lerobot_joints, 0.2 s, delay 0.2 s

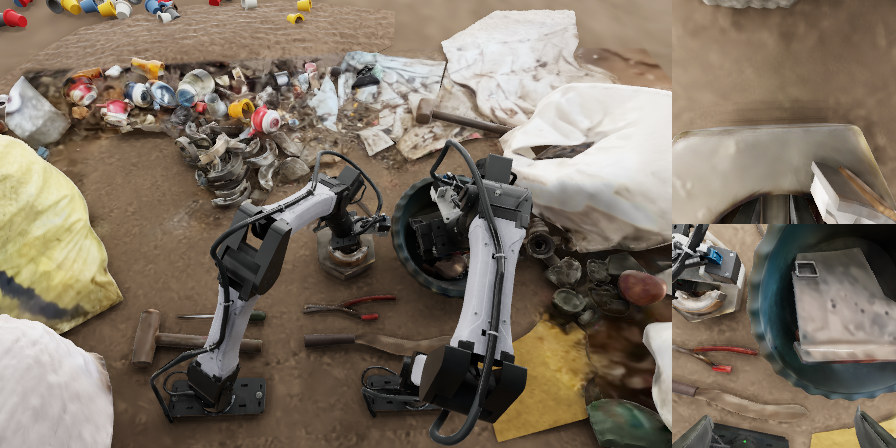R joints -19 73 83 -83 -10 -29, 239 -258 245, 32 8 -94, 22 -98 -1, 91. L joints -35 128 100 -54 22 55, 346 -101 41, -9 -37 -92, -100 3 8, 18. Camera -145 -21 901, 55 -3 -83, -3 -100 2
{"right_j1.pos": -18.6, "right_j2.pos": 73.1, "right_j3.pos": 82.6, "right_j4.pos": -83.2, "right_j5.pos": -9.7, "right_j6.pos": -28.9, "right_grip.pos": 100, "left_j1.pos": -34.8, "left_j2.pos": 128.2, "left_j3.pos": 100.4, "left_j4.pos": -54.1, "left_j5.pos": 21.5, "left_j6.pos": 55.1, "left_grip.pos": 19}

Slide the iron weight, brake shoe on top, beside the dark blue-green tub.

{"right_j1.pos": -18.6, "right_j2.pos": 73.1, "right_j3.pos": 82.6, "right_j4.pos": -83.2, "right_j5.pos": -9.7, "right_j6.pos": -28.9, "right_grip.pos": 100, "left_j1.pos": -35.1, "left_j2.pos": 127.8, "left_j3.pos": 100.8, "left_j4.pos": -54.4, "left_j5.pos": 22.3, "left_j6.pos": 55.1, "left_grip.pos": 35}
